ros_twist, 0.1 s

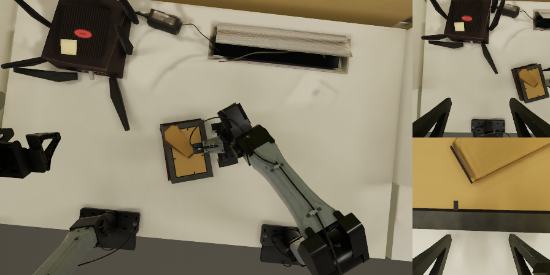R 290 -28 16, -14 34 -93, 96 28 -4, 91. L 276 359 305, 46 0 -89, 1 -100 1, 91. Camera 298 25 707, 2 -2 -100, 10 -99 2

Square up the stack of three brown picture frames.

right_twist: {linear: {x: -0.007, y: 0.029, z: -0.005}, angular: {x: 0.00, y: 0.00, z: 0.00}}
right_gripper: {position: 0.092}
left_twist: {linear: {x: 0.000, y: 0.000, z: 0.000}, angular: {x: 0.00, y: 0.00, z: 0.00}}
left_gripper: {position: 0.092}
